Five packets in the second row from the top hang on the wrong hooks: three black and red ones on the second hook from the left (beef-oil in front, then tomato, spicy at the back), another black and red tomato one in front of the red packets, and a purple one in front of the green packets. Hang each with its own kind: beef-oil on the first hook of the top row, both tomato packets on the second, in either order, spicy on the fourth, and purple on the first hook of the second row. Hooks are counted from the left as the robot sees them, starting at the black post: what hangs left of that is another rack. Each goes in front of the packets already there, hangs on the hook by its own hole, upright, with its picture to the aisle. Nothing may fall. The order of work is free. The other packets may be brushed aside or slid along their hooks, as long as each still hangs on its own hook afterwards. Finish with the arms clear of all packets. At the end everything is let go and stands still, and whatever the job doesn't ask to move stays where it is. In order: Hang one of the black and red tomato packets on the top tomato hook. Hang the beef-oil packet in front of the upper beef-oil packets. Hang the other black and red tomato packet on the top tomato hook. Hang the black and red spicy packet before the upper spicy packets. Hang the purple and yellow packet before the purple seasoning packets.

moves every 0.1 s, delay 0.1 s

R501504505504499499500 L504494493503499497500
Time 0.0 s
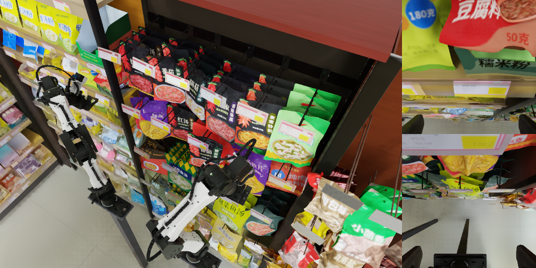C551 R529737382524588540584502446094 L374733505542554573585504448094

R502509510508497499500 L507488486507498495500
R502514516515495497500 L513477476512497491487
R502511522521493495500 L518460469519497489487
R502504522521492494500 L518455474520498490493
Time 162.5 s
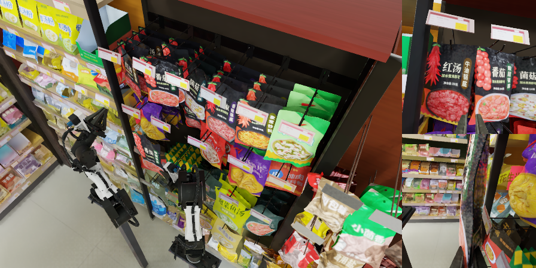C551 R456781432421503561561492579009 L411700451553450568576493435009

R504536492481505501492
R503534494482504501492
R503529497485503501492
R502524498487502501492
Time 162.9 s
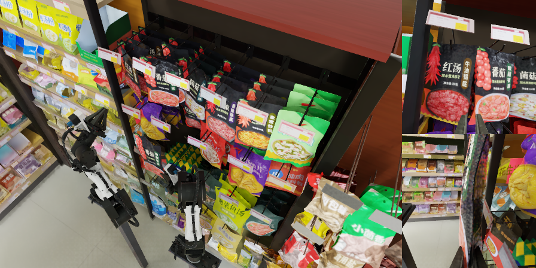C551 R457785431423507564564498577009 L411700451553450568576493435009

R501518497490501500492
R500511498493500500492
R499509498494499500492
R499508498495499500492
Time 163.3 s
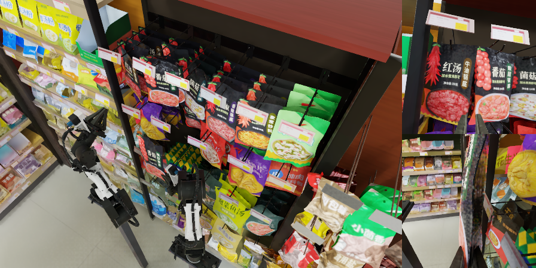C551 R457788430424511565565503576009 L411700451553450568576493435009

R499506498496499500492
R499504498
R499502499
hold
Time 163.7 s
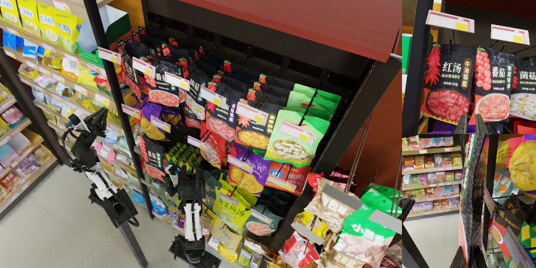C551 R457790430424513564565506576009 L411700451553450568576493435009

hold
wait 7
R498487502502499501492
R496475505502499503492
R494455508503498505492
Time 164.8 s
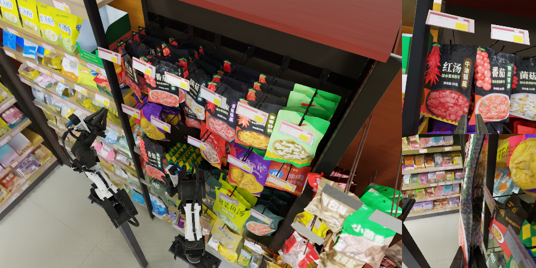C551 R457790430424514564565507576009 L411700451553450568576493435009

R492436512505497507492
R491427514505497508492
R491430512502496509492
R491437508498496508492
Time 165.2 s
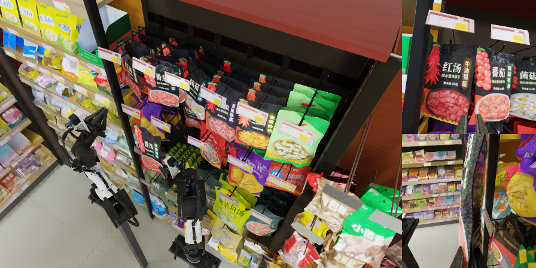C551 R455769434422502563563504578009 L411700451553450568576493435009

R492439507496496508492
R493436506496497507492
R494432507497497507492
R497431508497498506492
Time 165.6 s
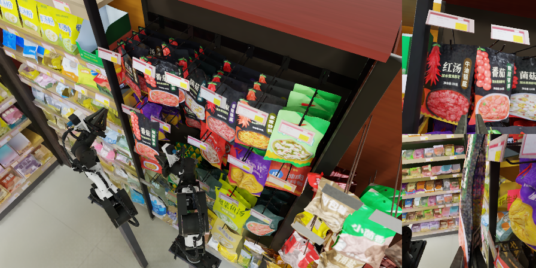C551 R452751437420497561560509579009 L411700451553450568576493435009

R499432510497498506492
R504434514497498505492
R508434518498498505492
R510442517498498504492
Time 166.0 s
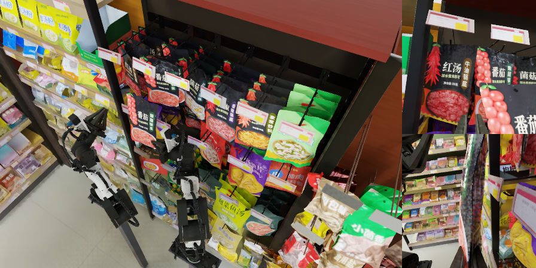C551 R452728442419492558557513581009 L411700451553450568576493435009

R512452518498499503492
R509475513496499502492
R506491508495500501492
R505497503496500500492
